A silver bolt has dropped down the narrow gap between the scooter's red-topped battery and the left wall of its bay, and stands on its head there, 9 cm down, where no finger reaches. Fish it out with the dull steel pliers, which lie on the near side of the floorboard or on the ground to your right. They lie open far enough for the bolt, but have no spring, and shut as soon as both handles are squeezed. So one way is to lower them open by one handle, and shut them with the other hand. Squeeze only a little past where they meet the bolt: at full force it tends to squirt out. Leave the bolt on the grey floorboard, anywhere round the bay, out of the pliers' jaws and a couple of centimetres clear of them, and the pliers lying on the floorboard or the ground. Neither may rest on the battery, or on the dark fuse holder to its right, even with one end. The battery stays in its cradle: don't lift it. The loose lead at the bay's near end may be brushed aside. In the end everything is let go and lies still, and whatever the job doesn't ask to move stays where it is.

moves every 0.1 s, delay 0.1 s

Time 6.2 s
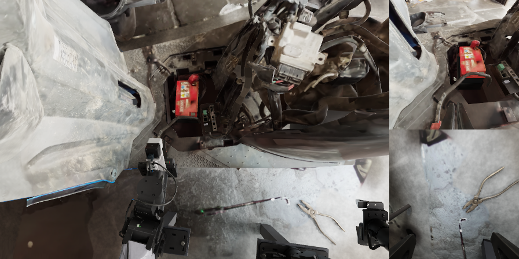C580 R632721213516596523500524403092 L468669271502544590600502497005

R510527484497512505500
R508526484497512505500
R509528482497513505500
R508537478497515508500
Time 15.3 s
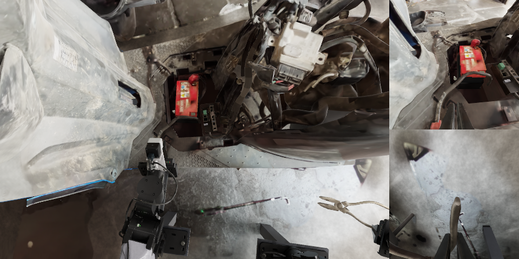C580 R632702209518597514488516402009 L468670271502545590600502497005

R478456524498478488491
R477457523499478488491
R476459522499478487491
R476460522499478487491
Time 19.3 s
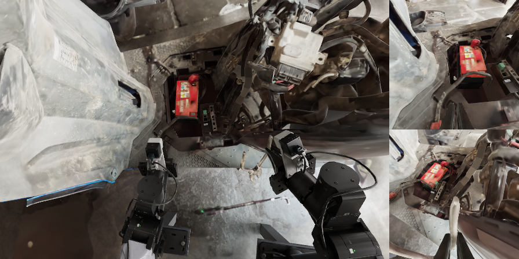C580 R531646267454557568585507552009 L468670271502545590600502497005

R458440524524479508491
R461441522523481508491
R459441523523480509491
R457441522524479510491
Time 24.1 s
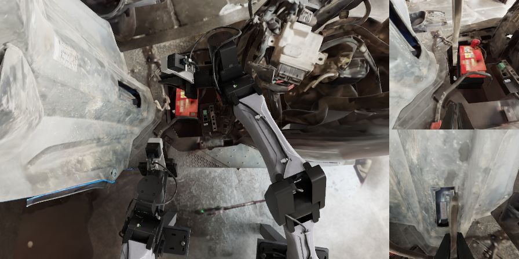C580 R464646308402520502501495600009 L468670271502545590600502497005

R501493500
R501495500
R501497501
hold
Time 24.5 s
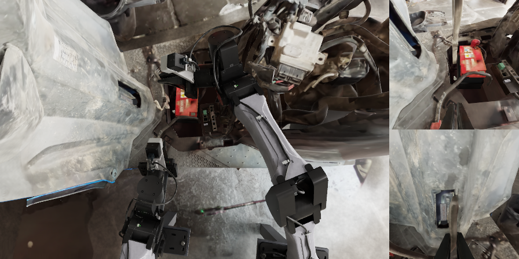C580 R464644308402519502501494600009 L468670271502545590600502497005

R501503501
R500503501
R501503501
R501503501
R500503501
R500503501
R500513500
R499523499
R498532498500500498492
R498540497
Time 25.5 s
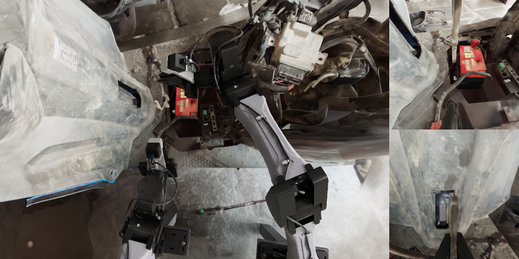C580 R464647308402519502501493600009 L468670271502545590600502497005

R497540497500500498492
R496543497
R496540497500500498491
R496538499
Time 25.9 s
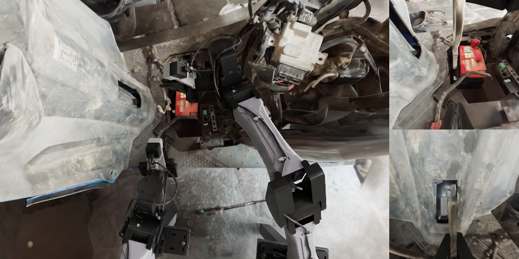C580 R464652307402519502500491600009 L468670271502545590600502497005

R497537501
R497540502497500497491
R497541501495500497491
R498545501494501496492
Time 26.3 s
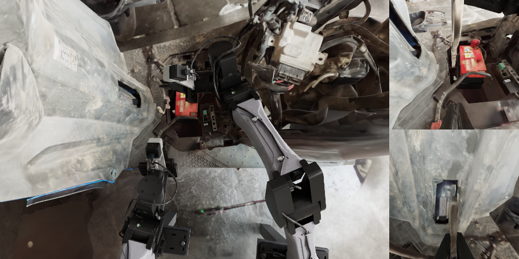C580 R464652307402518502500487599009 L468670271502545590600502497005

R498548501494501496492
R498550502494501496491
R498554502493501496492
R498553501493501496492
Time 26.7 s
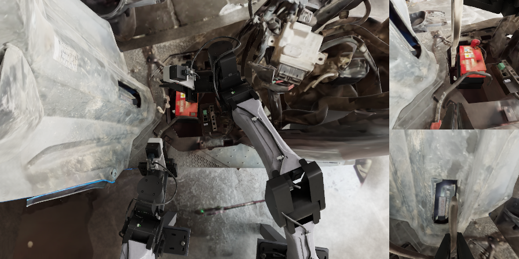C580 R463653308402518503500485599009 L468670271502545590600502497005

R498551501492501496492
R498546500493501496492
R499544500493501496491
R499544499493501496491
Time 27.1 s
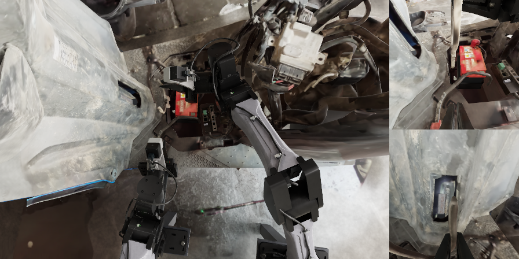C580 R463654308402518503500486599009 L468670271502545590600502497005

R499544499493501496492
R499541499493500496492
R499530499494500497492
R499513498497500499492
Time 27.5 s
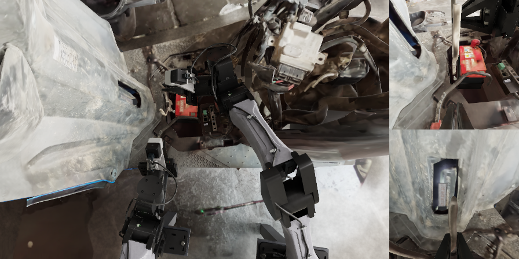C580 R463666308402521502500491600009 L468670271502545590600502497005

R500499498
R499493499
R500491500
R500491500
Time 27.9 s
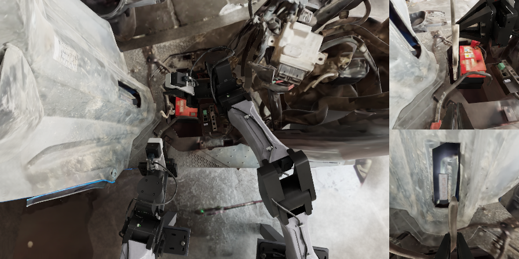C580 R463668308402522502501493600009 L468670271502545590600502497005

R500491500
R500491500
R500491500
R500491500
R500491500
R500492500
R500492500
R500492500
R500492500
R500493500
R500493500
R500493500
R500494500
R500496500
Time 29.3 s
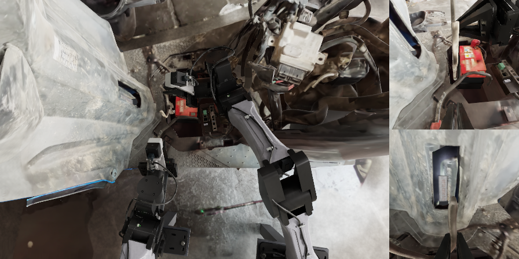C580 R463666308402521502501492600009 L468670271502545590600502497005

hold
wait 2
R500503501499500500492
R499506502498501500492
R499507502
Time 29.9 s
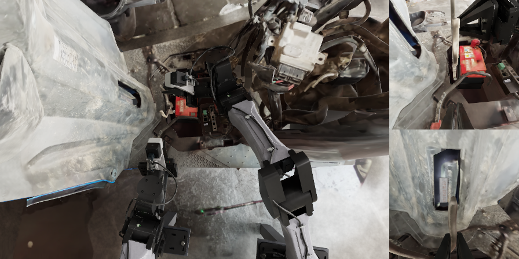C580 R463666308402521502500492600009 L468670271502545590600502497005

R499510502
R499514502
R499515502
R500518501
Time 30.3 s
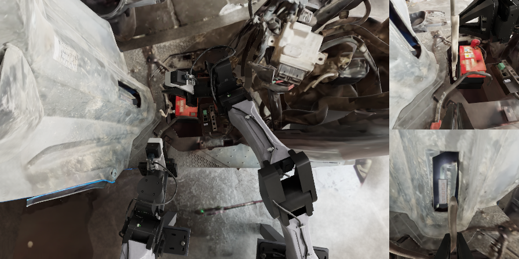C580 R463665308402520502501492600009 L468670271502545590600502497005

R500522501498500498492
R500523500498500498492
R500526500498499497492
R500529500499499497492
R500529500498499497492
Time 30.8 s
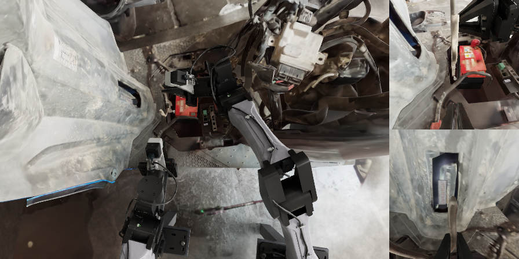C580 R463665308402520503501490600009 L468670271502545590600502497005

R500530500497499497492
R500530500497500497492
R500530500496500497492
R500531499496500497492
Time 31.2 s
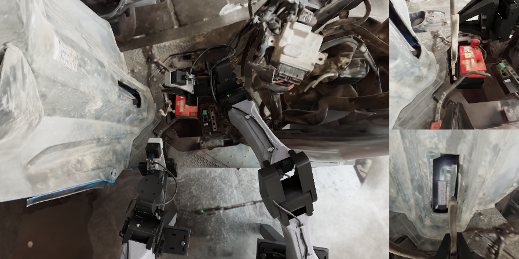C580 R463664308402519502500489599009 L468670271502545590600502497005

R501531500496500497492
R501531500496500497492
R501527500496500497492
R501516499497500498492
R501505500
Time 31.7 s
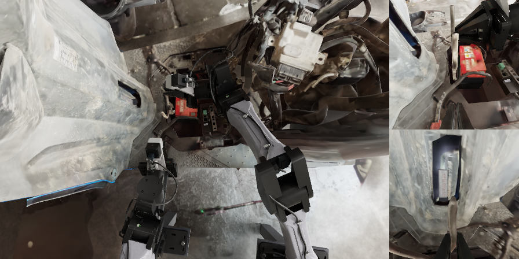C580 R463673308402522501499493600009 L468670271502545590600502497005

R500498501
R500497501
R500497501
R500497501
R500497502
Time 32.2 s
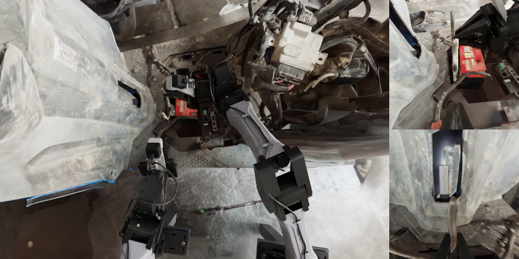C580 R463673308402522501499493600009 L468670271502545590600502497005

R500497502
R500497501
hold
hold
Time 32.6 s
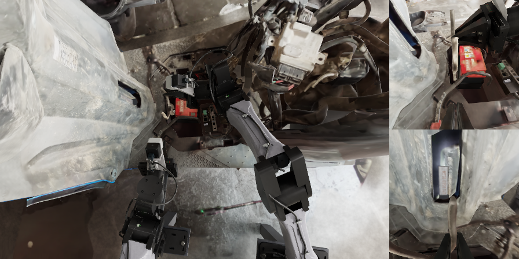C580 R463672308402522501499493600009 L468670271502545590600502497005

hold
hold
R500499500 L501501511501499499500
R500499501 L502502521502498499500
R500499501500500501492 L502500528504497499500
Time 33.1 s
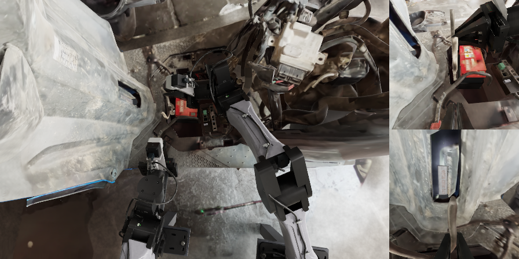C580 R463672308403522501500493600009 L468673272501548588600503497005

L502489524508497498500
L502478525512496497500
L501476524513496497500
L499483523510495498500
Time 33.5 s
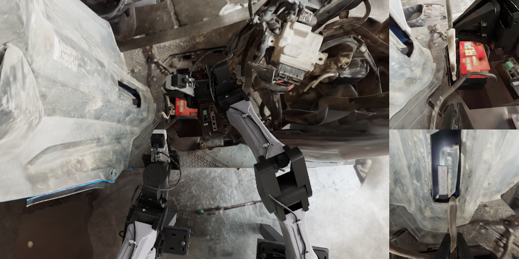C580 R463672308403522501500493600009 L469675278501547588600503498005

L498486519508495498500
L498486517508495498500
L498486516507495498500
L498488515507496498500
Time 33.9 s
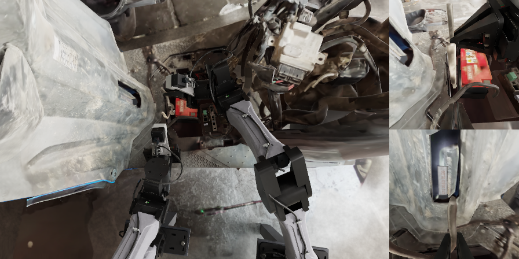C580 R463672308402522501500493600009 L469674282499545589600503500005

L498490515506496498500
L498490512506496498500
L498490509505496498500
L497489507505497498500
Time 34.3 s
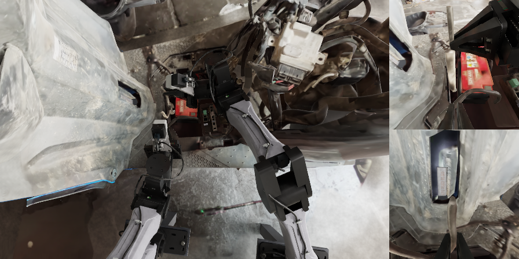C580 R463672308402522502500493600009 L469674284498543590600502501005

L498491506504497499500
L498492505504497499500
L498492504504497499500
L498494504503498499500
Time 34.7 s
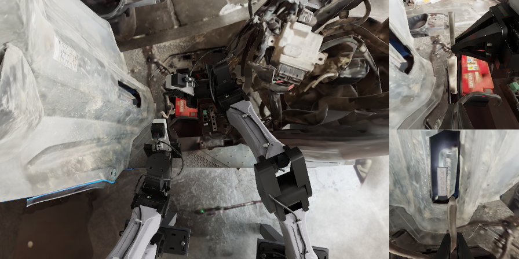C580 R463672308402522502500493600009 L469672285497541591600502502005

L499496502
L500498501
hold
hold
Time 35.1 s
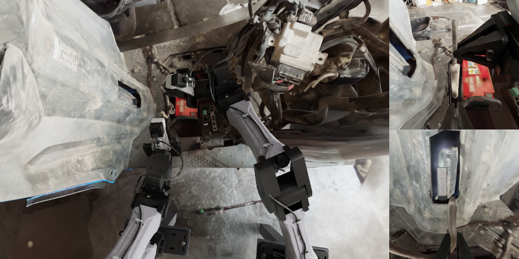C580 R463672308402522502500493600009 L469671286496540592600501504005

hold
R500500500
R501500501
R502499501500501500492
R502499502
R502499502
R502499502499501500492
R502499502
R502499502
R502499501
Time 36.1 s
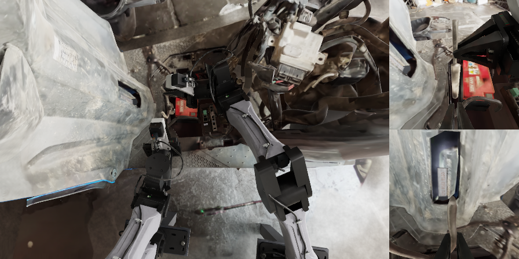C580 R463672308402521501500493600009 L469671286496540592600501504005

R502499501
R502499502
R501499501
hold
hold
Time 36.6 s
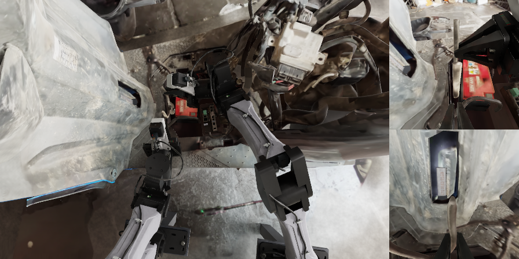C580 R463672309402521502500494600009 L469671286496540592600501504005

hold
R500499501 L501501501
R501499501 L501501503
R502499501500501500492 L502501504
R502499502 L502502506
R502499502 L502501506
R502499502 L502500505
R502499501 L502497504
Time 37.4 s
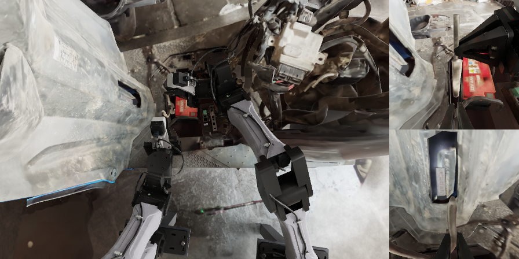C580 R464672309402521502501494600009 L469673286496541591600501504005

L502496504
L501497504
L501497503
L501498503
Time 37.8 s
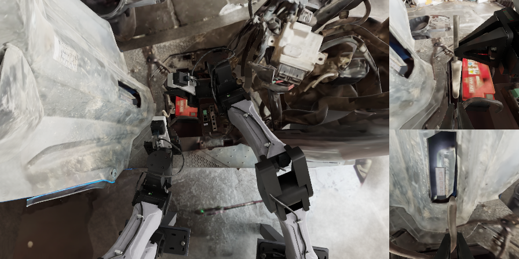C580 R464672309402521502501494600009 L469672287496541591600501503005

L500498502
hold
hold
hold
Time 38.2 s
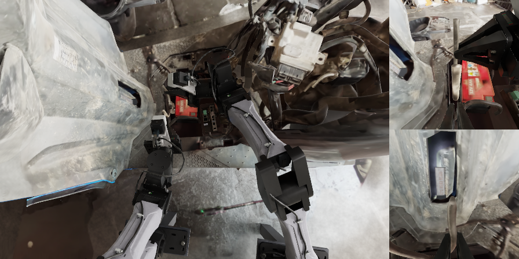C580 R464672309402521502501494600009 L469672288496540592600501503005

hold
L500503503
L500506505
L500503507500499500500
L499498508501498500500
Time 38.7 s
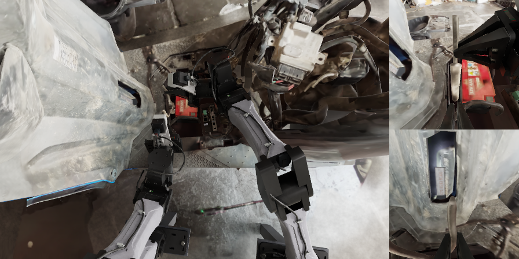C580 R464672309402521502501494600009 L470674289496541591600501503005

L499493509
L498494509501497501500
L497497505
L497498505
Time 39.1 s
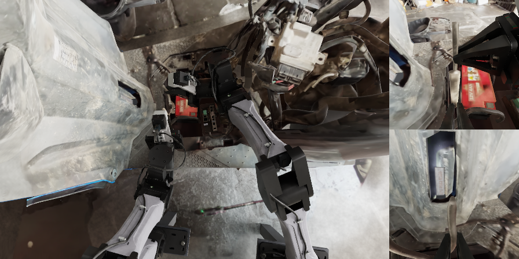C580 R464672310402521503501494600009 L470671292495539592600501505005

L498500505
L498502504498498501500
L498504501497498501500
L497506498497499501500
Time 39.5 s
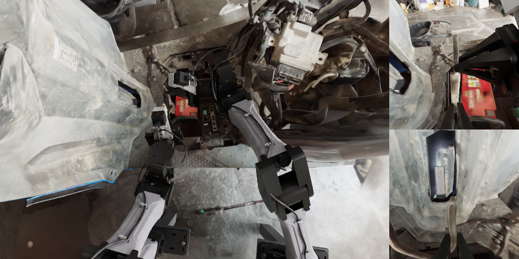C580 R464672309402521503501494600009 L470669294494537593600501506005

L497507497497499501500
L498507497496499501500
L498507497496499501500
L498507497496499501500
L498507497497499501500
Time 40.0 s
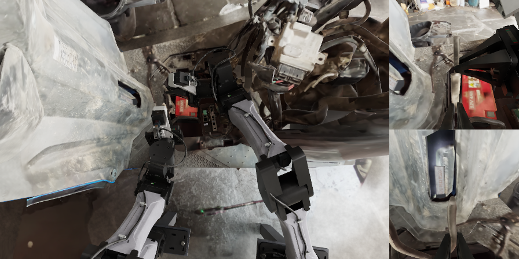C580 R464672309402521503502494600009 L470670294494539592600502506005

L498505498
L499502499
L499502499
hold
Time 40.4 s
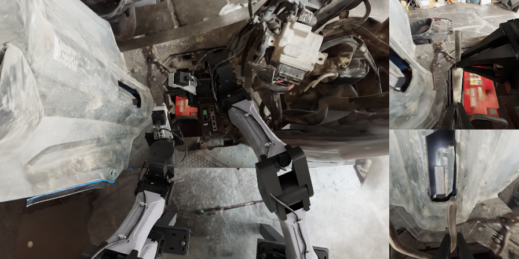C580 R464672309402522503502494600009 L469671293493540591600503507005

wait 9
L501499502
L501498505
L501497508
L501494511
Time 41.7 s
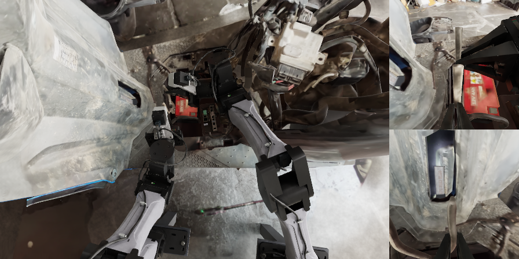C580 R464672310402522503502494600009 L469672293493541591600503507005

L501492513501499500500
L501492512
L501494512501498501500
L499495511
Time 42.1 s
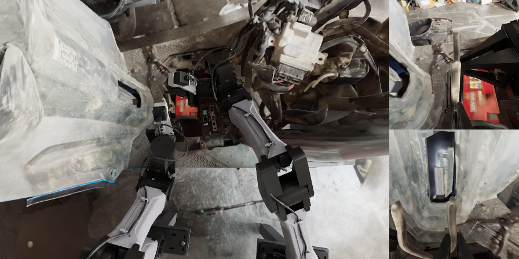C580 R464671310402522504502494600009 L470671296493540591600503507005

R499501498 L499495512
R498501497 L498495510
R496500493499497501492 L498495509
R494499490498496502492 L498494509500498501500
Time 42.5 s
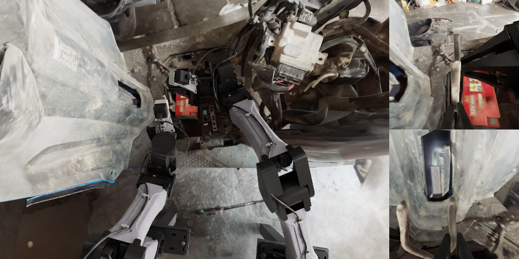C580 R465672311403522506504493600009 L470671298492540591600503507005

R494499489498495502492 L498495508
R492499486498494502492 L499494507
R490498483497492503492 L498494507
R489498482497492503492 L498494506
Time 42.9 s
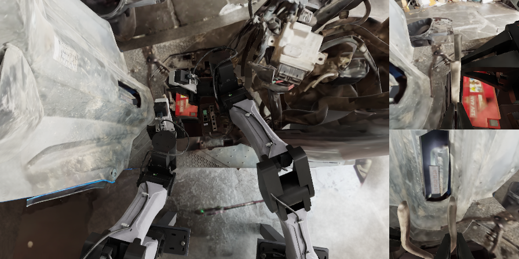C580 R465671312403522506505492600009 L470671298492541591600503507005

R490498483497492503492 L498494506
R490498483497492503492 L499495506
R490498483497492503492 L498495506
R490498482497492503492 L498494506
R490498483497492503492 L498494506
R490498483497492503492 L498495506
R490498483497492503492 L499495506
R490498483497492503492 L499495506
R490498483497492503492 L499495505
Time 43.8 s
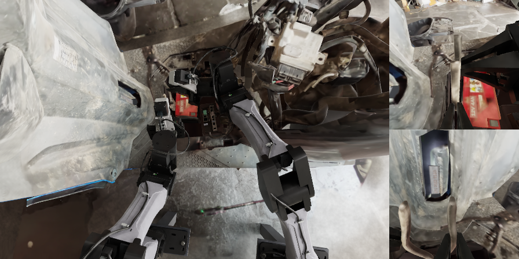C580 R465671312403522506505492600009 L470671299492541591600504508005

R489489482497492503492 L498491505
R488480481497492503492 L497486504
R487470480497492503492 L497477503
R486461478497492503492 L496468501
R486451477497492503492 L496459500503499500500
R487446478497493503492 L496455501504499500500
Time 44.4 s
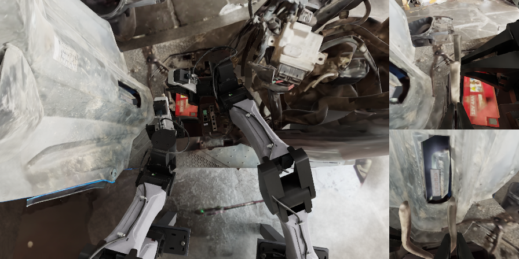C580 R465665311403522507505491599009 L470664298491542590600504508005

R487446477496493503492 L496455500
R486449476495492502492 L496457499
R486450471494492502492 L496458495
R487450468494492502492 L497459492
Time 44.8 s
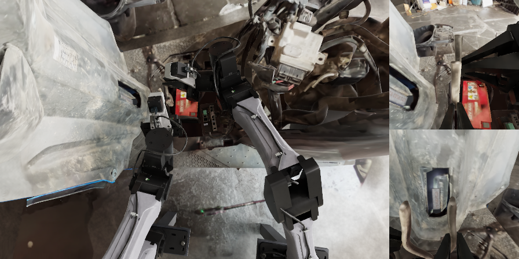C580 R465654311403521507505490599009 L470654298491540591600503508005

R487450464494492502492 L497451487
R488449463494492502492 L498444484
R487461467494492502492 L498457488
R487476472494492501492 L497472493
